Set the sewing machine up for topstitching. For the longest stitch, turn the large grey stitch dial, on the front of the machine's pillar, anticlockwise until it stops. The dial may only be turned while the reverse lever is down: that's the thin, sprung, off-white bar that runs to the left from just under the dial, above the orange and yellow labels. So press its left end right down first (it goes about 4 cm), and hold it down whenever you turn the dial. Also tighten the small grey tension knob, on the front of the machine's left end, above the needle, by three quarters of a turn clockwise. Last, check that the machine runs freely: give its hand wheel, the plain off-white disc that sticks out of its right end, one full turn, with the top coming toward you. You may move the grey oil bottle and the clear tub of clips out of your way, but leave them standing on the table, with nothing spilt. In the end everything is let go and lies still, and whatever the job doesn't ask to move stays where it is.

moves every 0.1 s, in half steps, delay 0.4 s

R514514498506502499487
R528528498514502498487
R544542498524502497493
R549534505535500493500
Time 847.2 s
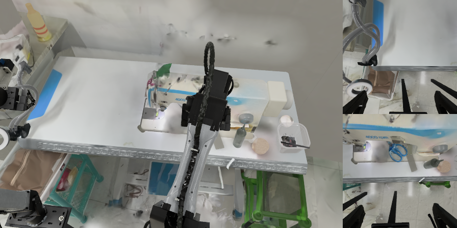C556 R527665354505588548599501488093 L378663374505586551600500490093

R557534517543498490500
R562534524549496487500
R567540529552494485500
R571540533556494482500
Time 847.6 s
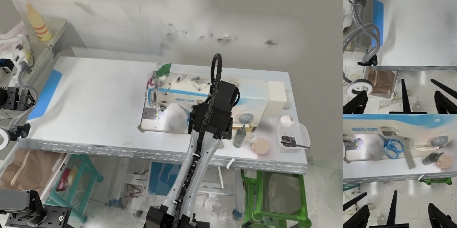C556 R533675350507587549598503482081 L378663374505586551600500490093

R572538539560492480500
R574534542562492478500
R575532544561492476500
R575526546561494476500
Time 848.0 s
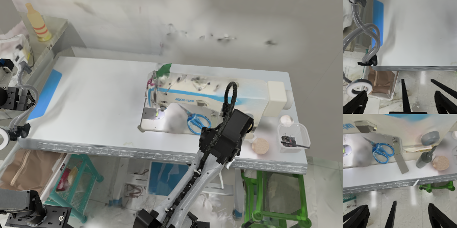C556 R543689349511578562597505477081 L378663374505586551600500490093

R571524549561494474500
R569524549559494474500
R561516548557496474500
R559506548555498472500
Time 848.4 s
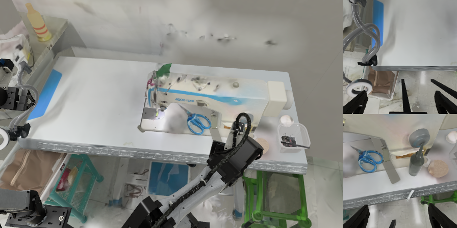C556 R554705350516563576596507474081 L378663374505586551600500490093

R549492548551498471500
R545484546549500471500
R533462536539498475500
R522450525531498478500
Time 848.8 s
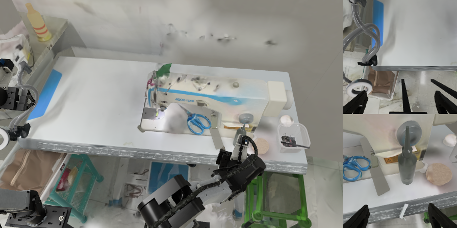C556 R562720354518548586596510474081 L378663374505586551600500490093

R512442516524496481500
R506458511516496488500
R499476506509496493500
R499482504507498495500
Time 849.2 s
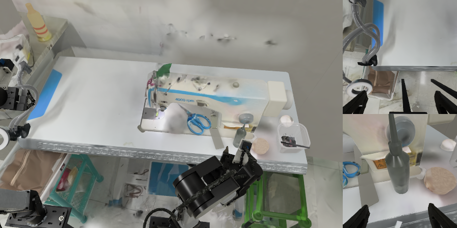C556 R567723359522534591596507474081 L378663374505586551600500490093

R498488502
R498494502
hold
hold
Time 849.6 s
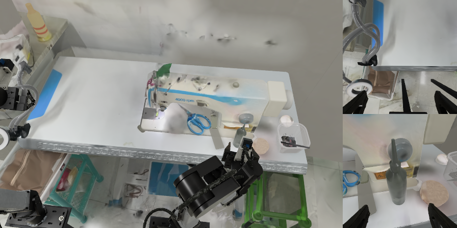C556 R568719360523528593597503475081 L378663374505586551600500490093

hold
R500504498
R500504498
hold
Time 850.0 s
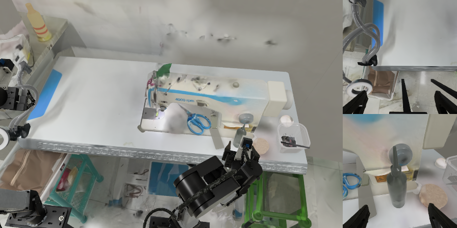C556 R568718360523526594597502475081 L378663374505586551600500490093

hold
R501506510
R505512522
R512516541
R520510558
R531496568503504494500
R538488570505506491500
R536486560503506494500
R531486550503506495500
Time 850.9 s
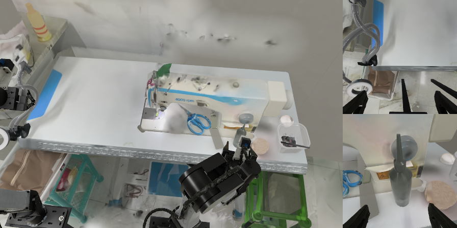C556 R566723364520529594597506478081 L378663374505586551600500490093

R524488531501508496500
R519494518502506498500
R515496508500506498500
R513496508
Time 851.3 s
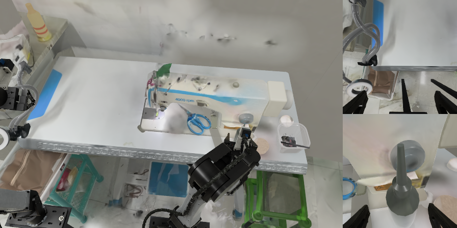C556 R569722374520527594598504478081 L378663374505586551600500490093

R513494508501504496460
R513494508502504498460
R511494509502504498465
R507496505500502498484
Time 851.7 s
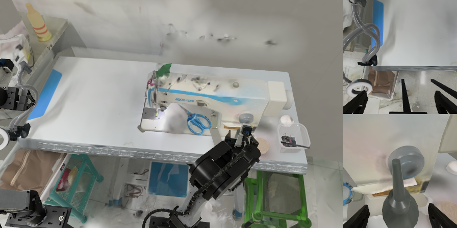C556 R570722375521528594597504477081 L378663374505586551600500490093

R503496504500500498487
R502496502500500498488
R500496502500500498488
hold
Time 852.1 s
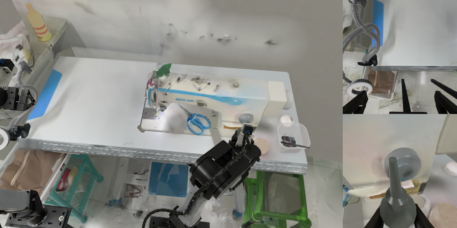C556 R571722376523527593597504475039 L378663374505586551600500490093

hold
hold
hold
R500484500
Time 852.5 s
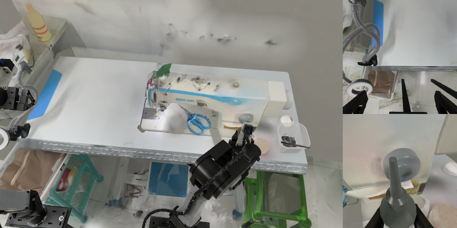C556 R572722376523528593597503475039 L378663374505586551600500490093

R500470498
R495452495
R493436493
R493434491
R490444489
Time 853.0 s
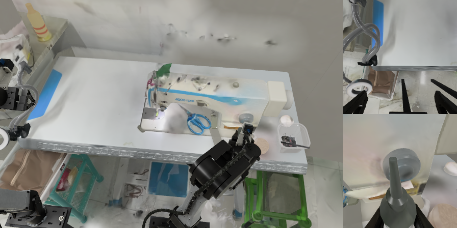C556 R572722376523529593597504475039 L378663374505586551600500490093

R493468491
R495484495
R499492496
R500490498
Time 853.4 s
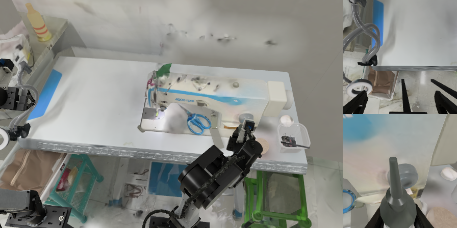C556 R570713375523527593597503475039 L378663374505586551600500490093

R502486500
R502484500503500495490
R502484500505500495490
R502484500503500495490
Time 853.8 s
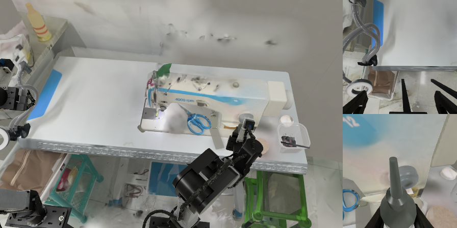C556 R570713374523529593597505475039 L378663374505586551600500490093

R502486500
R502490500
R502494500
hold
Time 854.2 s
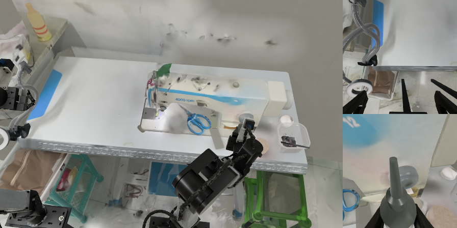C556 R570712374523529593597504475039 L378663374505586551600500490093

hold
R476496503502494500490
R450494505502492500490
R418492507502486500490
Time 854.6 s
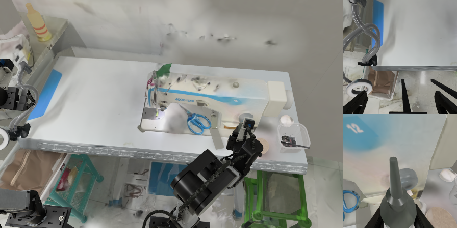C556 R570711374523528593597503475039 L378663374505586551600500490093

R392500507500484502490
R378506507497482505490
R372510505495484507490
R361514505495484507490
R355522504491484509490
R351530502489484510490
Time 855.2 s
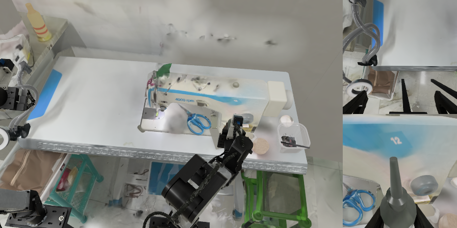C556 R552706377512524596599500488039 L378663374505586551600500490093

R351530502489486510490
R351532502487488508490
R355534504487488508490
R359534505487490506490
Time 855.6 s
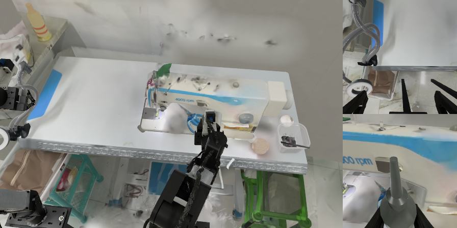C556 R528703380497522597600499503039 L378663374505586551600500490093

R364534508488492504490
R369532516490494503490
R372520525494494503490
R381506528501496504490
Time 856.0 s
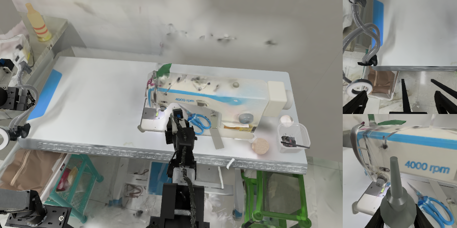C556 R498704382480523595598500521039 L378663374505586551600500490093

R385502528503494504490
R394506524503496504490
R404512523501496504490
R420516521501496504490
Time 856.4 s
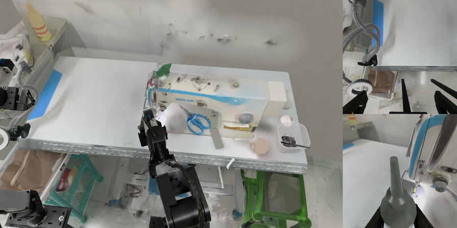C556 R473709383468529590594501533039 L378663374505586551600500490093

R432518517501498504490
R459528514
R479536509
R495542507499506504490
